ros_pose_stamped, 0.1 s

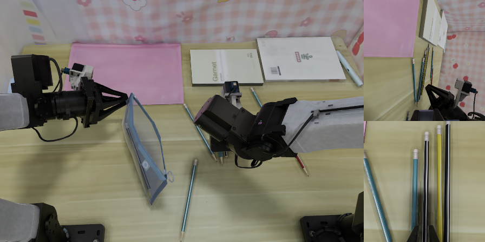R 238 -68 37, 56 2 -83, 3 -100 -1, 12. L 297 179 100, 34 -86 -38, 15 -34 93, 16. Camera -52 59 596, 50 -3 -87, -4 -100 1
right_pose: {position: {x: 0.2383, y: -0.0678, z: 0.0373}, orientation: {x: -0.956, y: -0.012, z: -0.293, w: 0.008}}
right_gripper: {position: 0.0116}
left_pose: {position: {x: 0.2965, y: 0.1789, z: 0.0996}, orientation: {x: 0.814, y: 0.163, z: 0.101, w: 0.549}}
left_gripper: {position: 0.0162}

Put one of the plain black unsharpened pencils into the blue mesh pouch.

right_pose: {position: {x: 0.2413, y: -0.0713, z: 0.0326}, orientation: {x: -0.956, y: -0.009, z: -0.294, w: -0.003}}
right_gripper: {position: 0.0112}
left_pose: {position: {x: 0.2966, y: 0.1789, z: 0.0998}, orientation: {x: 0.814, y: 0.163, z: 0.101, w: 0.549}}
left_gripper: {position: 0.0000}
